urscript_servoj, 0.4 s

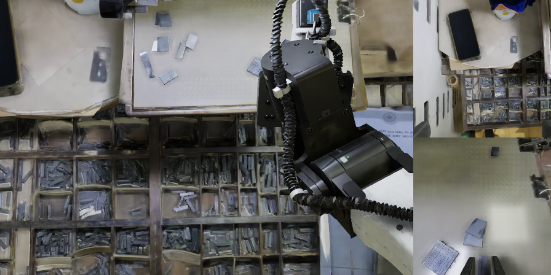R joints 28 78 48 -13 22 18, 360 -107 145, 77 0 -63, 0 -100 1, 14. L joints 12 76 98 -83 7 10, 275 269 306, 49 -2 -87, -1 -100 2, 94. Camera 50 -1 799, 32 0 -95, 1 -100 0
servoj([0.4934, 1.3556, 0.8355, -0.2292, 0.3785, 0.3170]) # right
rq_move(218) # right
servoj([0.2053, 1.3276, 1.7067, -1.4505, 0.1184, 0.1783]) # left
rq_move(0) # left

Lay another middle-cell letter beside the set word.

servoj([0.5611, 1.1992, 0.8104, -0.3716, 0.3591, 0.3110]) # right
rq_move(216) # right
